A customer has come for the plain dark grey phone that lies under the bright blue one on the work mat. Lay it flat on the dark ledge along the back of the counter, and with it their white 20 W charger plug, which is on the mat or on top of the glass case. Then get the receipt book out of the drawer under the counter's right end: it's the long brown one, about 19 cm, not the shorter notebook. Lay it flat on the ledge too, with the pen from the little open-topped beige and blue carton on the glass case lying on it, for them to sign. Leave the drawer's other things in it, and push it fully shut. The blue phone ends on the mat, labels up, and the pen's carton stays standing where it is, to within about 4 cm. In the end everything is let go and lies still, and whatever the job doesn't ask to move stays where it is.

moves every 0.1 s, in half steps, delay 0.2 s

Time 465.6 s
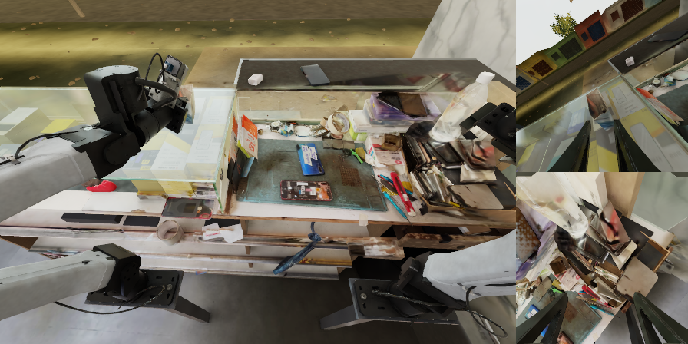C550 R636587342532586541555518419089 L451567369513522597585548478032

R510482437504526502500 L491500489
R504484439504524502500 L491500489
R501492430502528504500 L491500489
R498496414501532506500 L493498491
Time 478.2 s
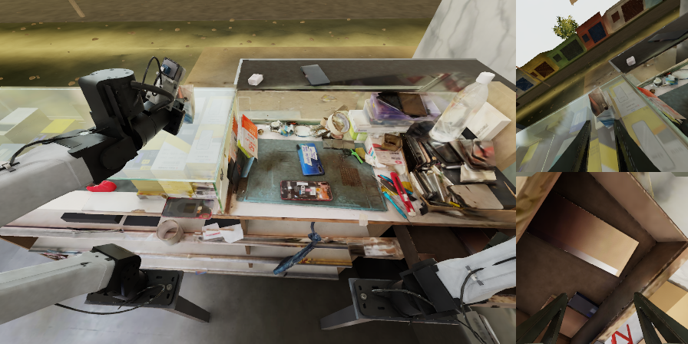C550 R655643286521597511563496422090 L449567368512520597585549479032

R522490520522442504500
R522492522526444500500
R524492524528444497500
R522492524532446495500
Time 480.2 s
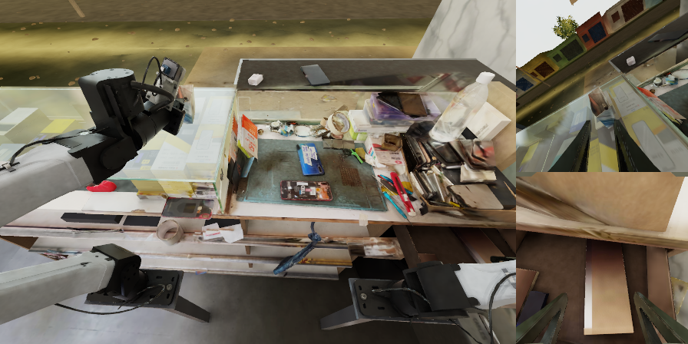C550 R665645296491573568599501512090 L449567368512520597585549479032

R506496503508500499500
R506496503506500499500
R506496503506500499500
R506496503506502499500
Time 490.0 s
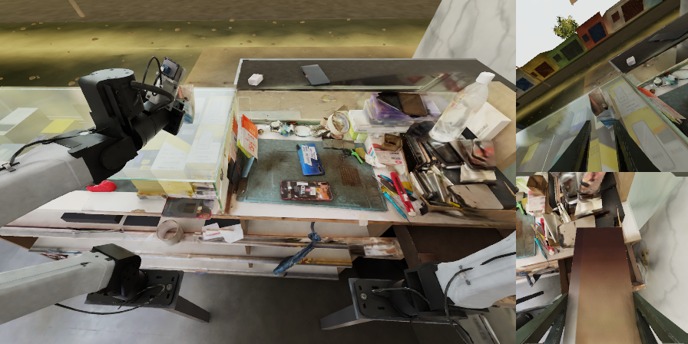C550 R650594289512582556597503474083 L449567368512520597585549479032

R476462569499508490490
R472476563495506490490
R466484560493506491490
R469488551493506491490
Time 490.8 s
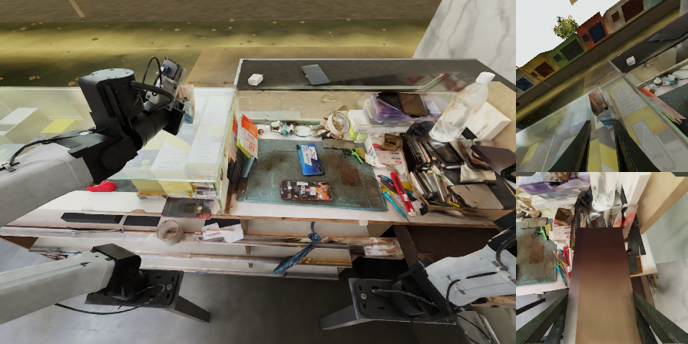C550 R639587319511581558598501481083 L449567368512520597585549479032

R460476542505510485490
R460474542507510485490
R458470540509510485490
R457468538511512487490
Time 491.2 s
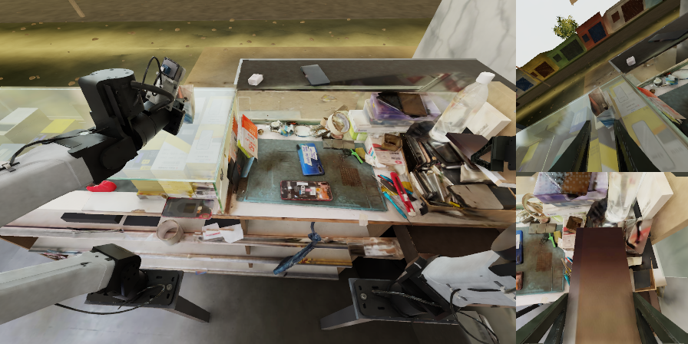C550 R630586331511580559599498484083 L449567368512520597585549479032

R457466536515512487490
R459460536517512488490
R461456538519512490490
R464452540521512492490
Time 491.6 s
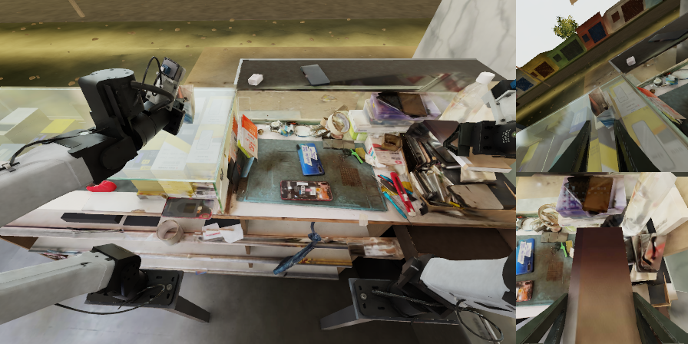C550 R619585341511577563599497487083 L449567368512520597585549479032

R482458520515514493490
R486452521517514492490
R487440533521514490490
R478430548525510492490
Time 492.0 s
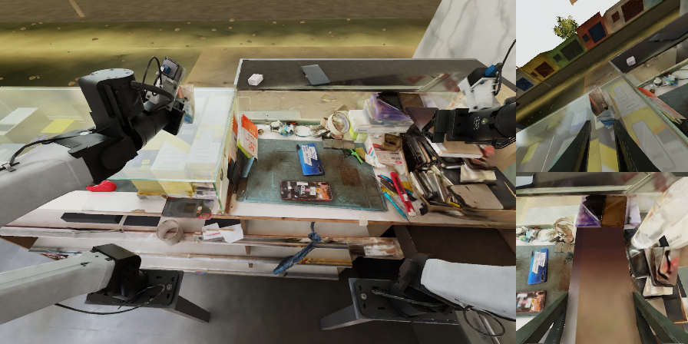C550 R611582349509573568599499489083 L449567368512520597585549479032

R495436533521512492490
R504428540521512492490
R503418552523512490490
R496408567527510491490
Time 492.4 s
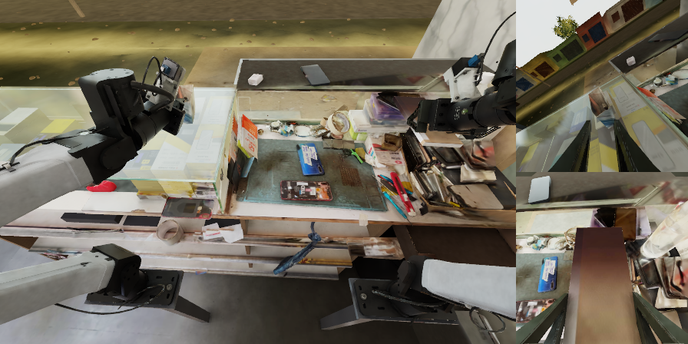C550 R604579356506570571600501490083 L449567368512520597585549479032

R506420544523512492490
R514420545523512492490
R515416555523512490490
R511410571525510490490
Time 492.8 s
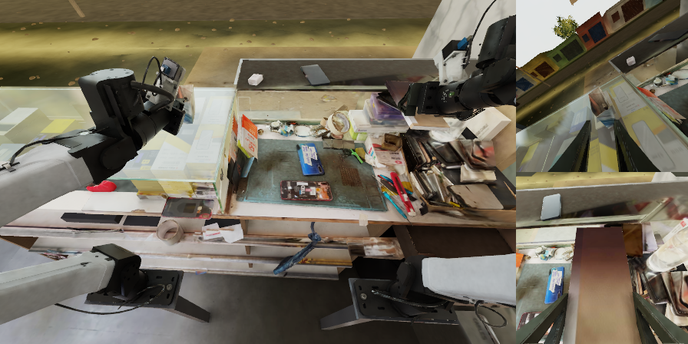C550 R599574366505566575600503491083 L449567368512520597585549479032

R515422549521510490490
R521424550521510490490
R526420560523510490490
R523418574523510488490
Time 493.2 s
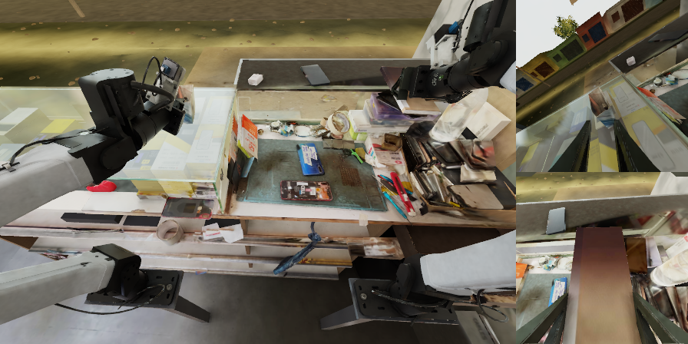C550 R597569377504563578600503492083 L449567368512520597585549479032

R523428550521510488490
R521430552521510490490
R522424560523510490490
R522422578523510490490
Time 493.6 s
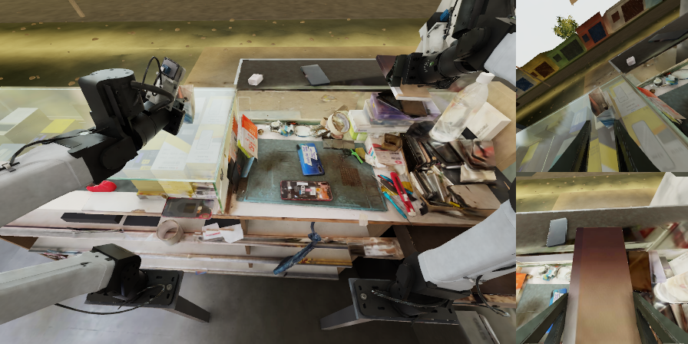C550 R597567388504561579600503493083 L449567368512520597585549479032

R521432552519510490490
R519436552521510490490
R518434559523510490490
R515432575525510490490
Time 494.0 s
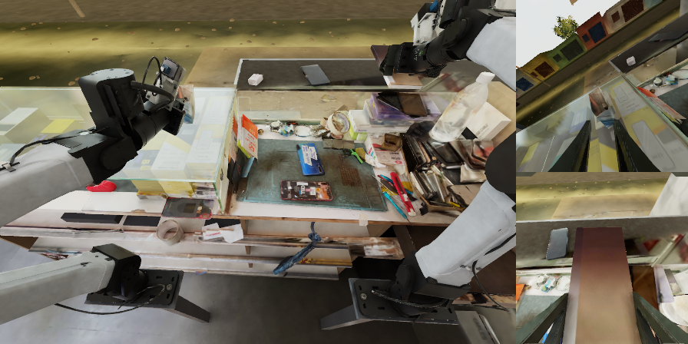C550 R596565400503558581600503494083 L449567368512520597585549479032

R519440552519510492490
R517444553519510492490
R516440561523510492490
R509444571523510492490
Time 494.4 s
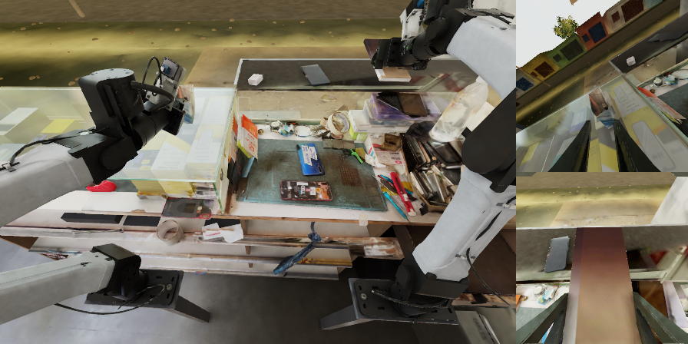C550 R595565411502555583600502496083 L449567368512520597585549479032

R513448551521510492490
R513454549521510492490
R513450557523510492490
R509448571525510492490
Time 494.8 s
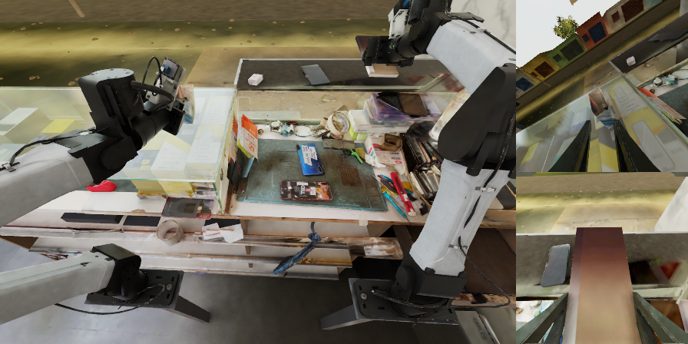C550 R592567422501553585600502497083 L449567368512520597585549479032

R511452549522510494490
R508462545522510494490
R507460552524512494490
R502462562526510494490
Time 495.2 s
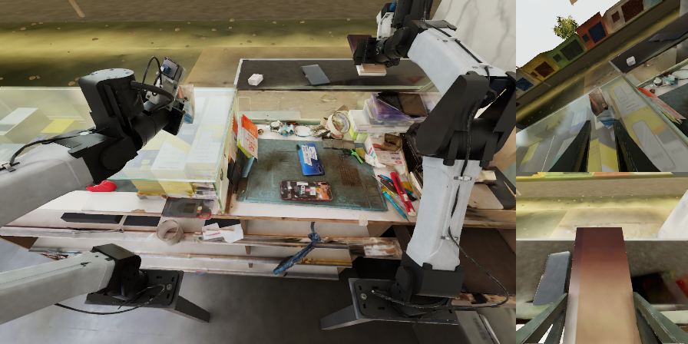C550 R589570433500549587600502499083 L449567368512520597585549479032

R508460543522510494490
R512474537520512494490
R516474539520512494490
R521462530520514494490
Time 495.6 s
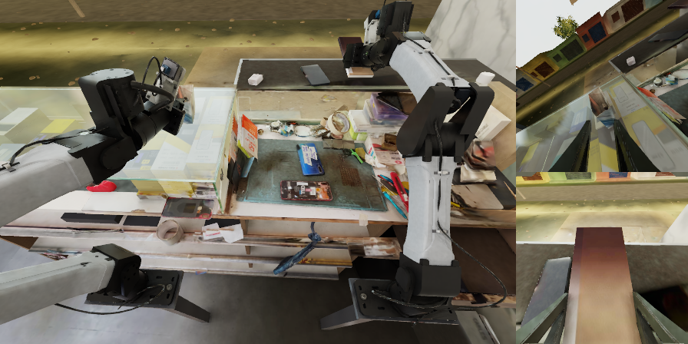C550 R585576442499546589600502500083 L449567368512520597585549479032

R524474522516512494490
R528478517514512495490
R532472517516512494490
R531474513514512495490
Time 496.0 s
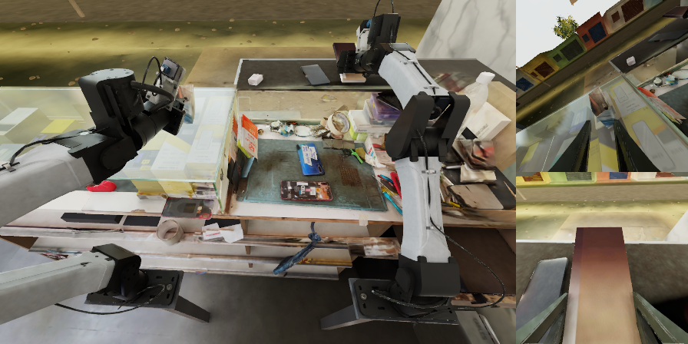C550 R583582447499545589600502500083 L449567368512520597585549479032

R531468509514512495490
R531464507514512495490
R531470505510512495490
R532482503508512495490
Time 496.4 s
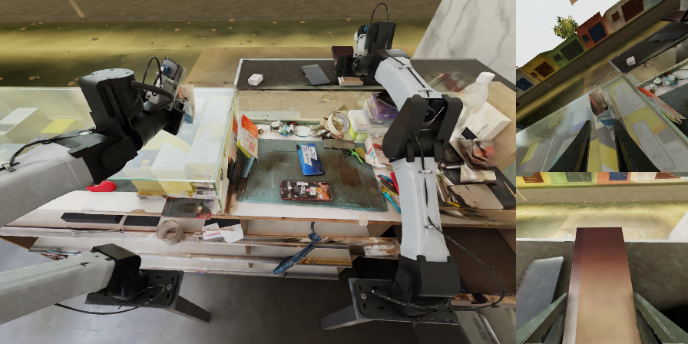C550 R583585450499544590600502500083 L449567368512520597585549479032

R530482503508512495490
R532486503506512495490
R530494501502512496490
R530494503502512496490
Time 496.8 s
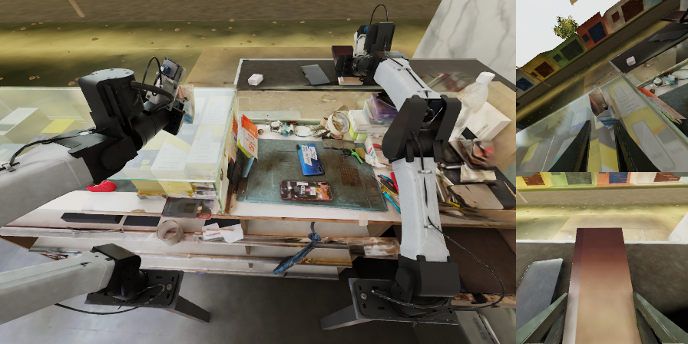C550 R583585450499543590600502500083 L449567368512520597585549479032

R530494503502512496490
R530494501504512496490
R530494501504512496490
R530496499502512496490
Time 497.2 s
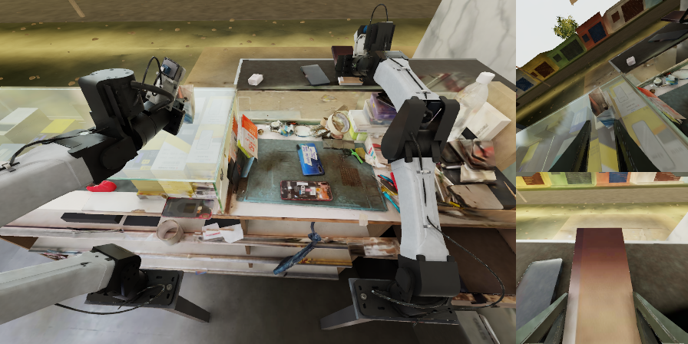C550 R583586451499543590600502500083 L449567368512520597585549479032

R530494497502512496490
R530494497502512496490
R530494497500512496490
R530494497500512496490
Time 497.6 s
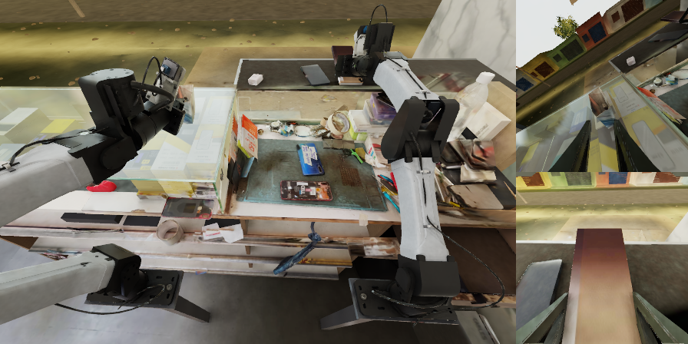C550 R583586451499542591600502500083 L449567368512520597585549479032

R530492497502512496490
R530490499502512496490
R530492499502512496490
R530490499502512496490
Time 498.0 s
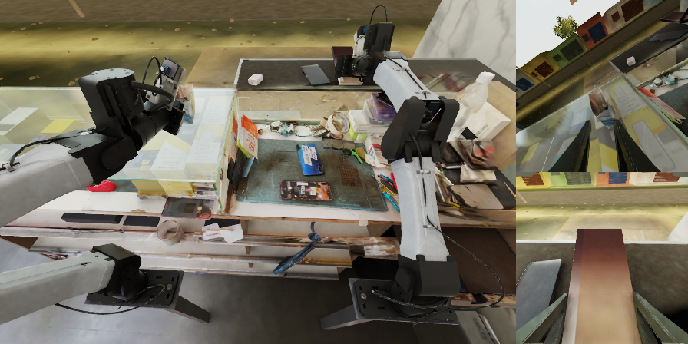C550 R583586451499543590600502500083 L449567368512520597585549479032

R530492499502512496490
R532500499502512496508 L502514518
R534508499502512496500 L503526532500500504500
R534508499502512496500 L503532530
R536504495502512496500 L505542530493500507500
R538486494506512495500 L505536530496502504500
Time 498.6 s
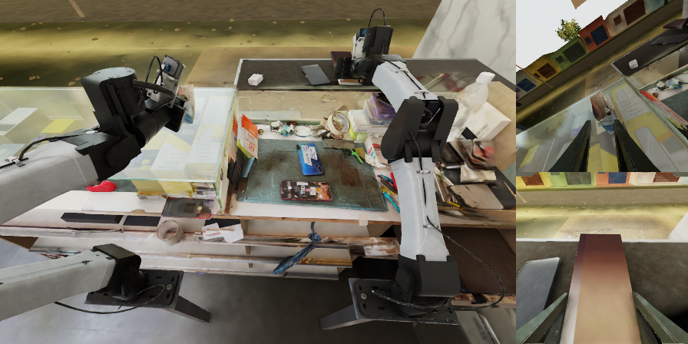C550 R583588451499543590600502500083 L449566370511517598585549482032

R537490492504512496500 L502534524
R539496492502512496500 L504532520494502503500
R541504492500512496500 L506530520494504503500
R541508492500512496500 L506528522494504503500
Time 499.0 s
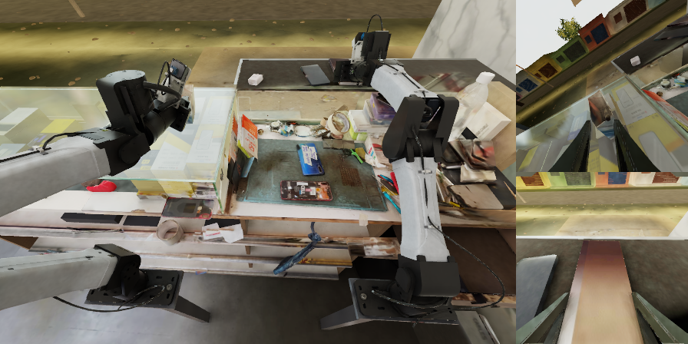C550 R583590452500542591600501500083 L450570375510518598584551482032

R539508492498512496500 L506522516
R537510490498510496500 L505514514
R537508492498510496500 L506510516
R535510491496510496500 L506512520
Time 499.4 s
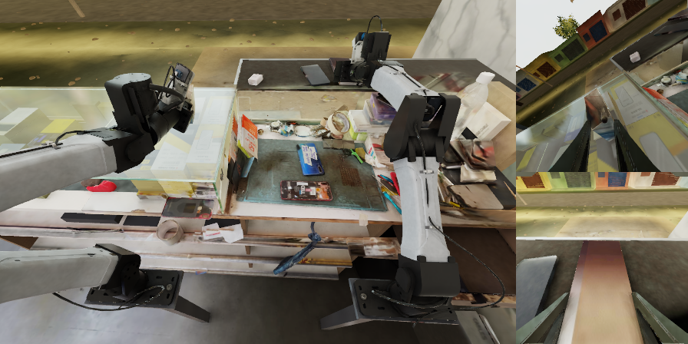C550 R583590452500541591600501500083 L450573377510520597584551481032

R533510491496510496500 L506510522
R533510493496510496500 L506504518
R535510493496510496500 L505496512
R535510493496510496500 L505490510
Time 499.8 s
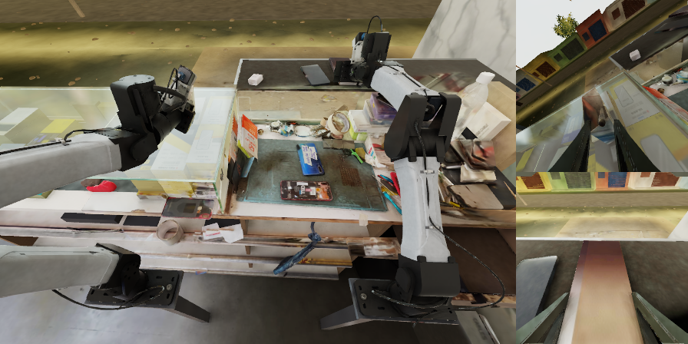C550 R583590452500540592600501500083 L450575379510521597584551480032

R535510493496510496500 L505490508
R533510493496510496500 L505490508
R533510493496510496500 L505490508
R531510493496510496500 L505490508
R531510491496510496500 L505490508
R531510491496510496500 L505490508
R531510493496510496500 L505490508
R531510493496510498500 L505490508
R531508493496510498500 L505490508
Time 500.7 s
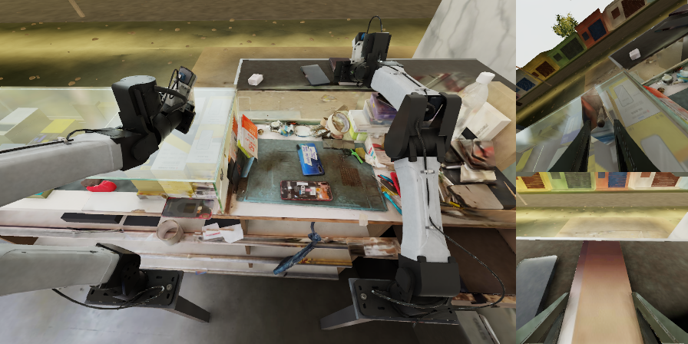C550 R583590452500540592600501500083 L450576379511521597583551480032

R531508493496510498500 L504494504
R531510493496510498500 L502496502
R531508493496510498500
R531510493496510498500
